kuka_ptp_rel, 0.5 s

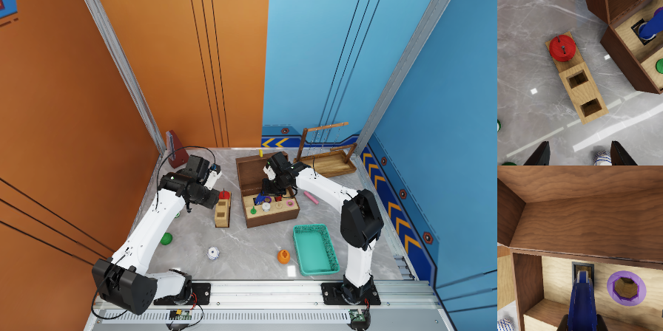R joints 34 112 93 -45 -15 28, 363 -5 114, 19 44 -88, 19 -89 -41, 19. L joints -18 75 77 -67 4 7, 279 205 214, 38 -19 -91, -43 -90 1, 48. Camera -127 59 879, 65 1 -76, 0 -100 -1

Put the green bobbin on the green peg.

R: PTP_REL {A1 3.78, A2 3.88, A3 7.95, A4 -7.50, A5 8.02, A6 0.82}
R: GRIP(0.0)
